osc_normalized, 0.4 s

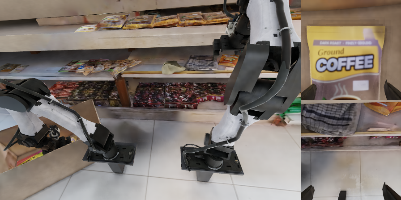R 278 -263 486, 48 -2 -88, -3 -100 1, 92. L 66 559 61, 34 16 -92, 49 -87 3, 91. Camera -264 -36 736, 74 14 -66, 12 -99 -7

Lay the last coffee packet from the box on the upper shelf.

[0.000, 0.000, 0.000, 0.000, 0.000, 0.000, -1.00, 0.005, -0.011, -0.106, -0.009, 0.001, 0.005, -1.00]
